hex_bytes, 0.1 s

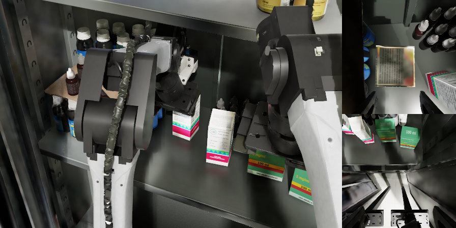R 164 413 431, 20 87 44, 91 0 -41, 93. L 20 600 788, 23 87 43, 89 -1 -46, 61. Camera 709, 0 62 79, 100 0 0

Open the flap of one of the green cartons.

8008008008008008000008007FE8058008008005A8
